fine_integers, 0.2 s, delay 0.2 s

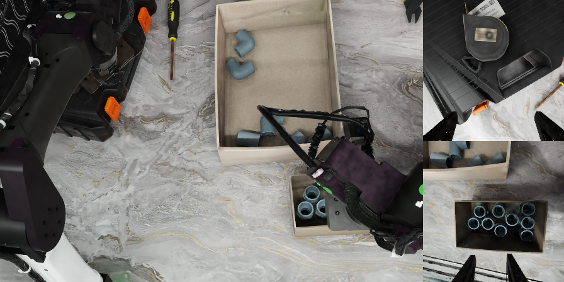R 180 -90 147, 29 16 -94, 12 -98 -13, 36. L 418 333 144, 31 34 -89, 75 -66 0, 93. Camera -1 -5 868, 35 16 -92, 6 -99 -15
18030,-9036,14689,-29504,-1487,-4602,3604,41767,33340,14367,-26244,-11801,-6439,9307

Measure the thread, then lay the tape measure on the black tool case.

17796,-9143,14875,-29410,-1436,-4689,3688,41860,33259,14341,-26290,-11714,-6443,9374
